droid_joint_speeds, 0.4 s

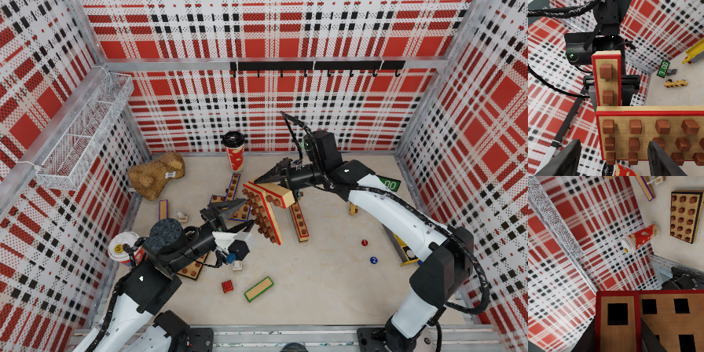R joints 34 99 95 -29 -51 89, 306 66 340, -1 94 -34, -42 -31 -85, 31. L joints -33 39 41 -3 20 62, 212 100 365, 60 -80 -1, -39 -29 -87, 59. Camera -122 57 899, 64 0 -77, -1 -100 -1

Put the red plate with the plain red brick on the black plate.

[0.00, 0.01, 0.03, -0.03, 0.01, 0.00, 0.81, 0.01, 0.00, 0.01, -0.02, 0.03, 0.00, 0.36]
